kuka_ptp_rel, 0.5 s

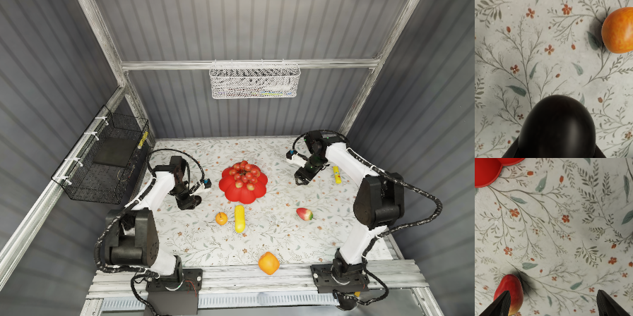R joints 8 104 87 -64 -5 -36, 363 -230 127, 12 13 -98, 71 -70 0, 78. L joints -3 86 61 -60 9 63, 270 264 100, 7 -15 -99, -91 -40 -1, 44. Camera -131 68 860, 65 -1 -76, -3 -100 -1

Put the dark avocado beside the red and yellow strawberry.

R: GRIP(78.6)
L: PTP_REL {A1 -13.25, A2 -1.50, A3 0.44, A4 1.03, A5 -2.36, A6 -23.65}
L: GRIP(39.1)
